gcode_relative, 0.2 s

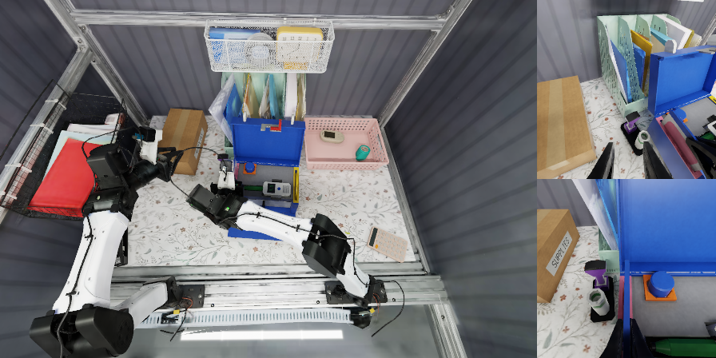R 361 108 165, 89 -8 -46, -10 -99 -2, 5. L 387 262 287, 80 -48 -36, -48 -87 9, 27. Camera 1 1 850, 46 -2 -89, -3 -100 1

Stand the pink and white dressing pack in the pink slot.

T1 G91 G1 X0.4 Y-0.2 Z-5.6 A-0.1 B0.2 C0.1 S0.0
T2 G91 G1 X0.0 Y0.0 Z0.0 A0.0 B0.0 C0.0 S27.6
